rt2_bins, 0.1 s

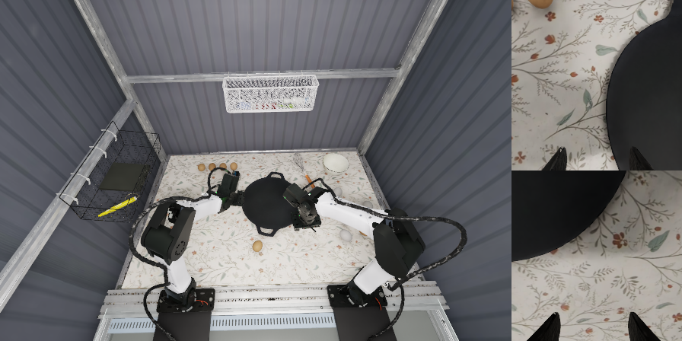R 246 -147 82, 15 -8 -99, 11 -99 10, 54. L 411 134 65, 61 -18 -77, -24 -97 4, 50. Camera -132 45 890, 64 0 -77, -2 -100 -2

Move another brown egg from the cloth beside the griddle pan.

0 132 117 128 128 128 137 106 118 126 128 127 128 125 109
